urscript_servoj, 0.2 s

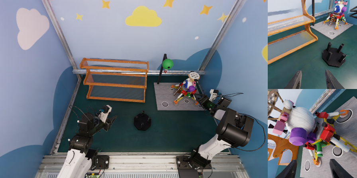R joints -34 97 45 20 -52 27, 403 -414 143, 87 36 -32, -1 -65 -76, 59. L joints -10 28 22 -16 27 10, 222 187 199, 73 -59 -34, -63 -78 0, 44. Camera -138 74 882, 64 -2 -77, 0 -100 2
servoj([-0.5899, 1.6861, 0.7818, 0.3549, -0.9091, 0.4698]) # right
rq_move(93) # right
servoj([-0.1798, 0.4833, 0.3794, -0.2873, 0.4651, 0.1820]) # left
rq_move(134) # left

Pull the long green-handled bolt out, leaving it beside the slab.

servoj([-0.6150, 1.8408, 0.7306, 0.6279, -1.0079, 0.6607]) # right
rq_move(153) # right
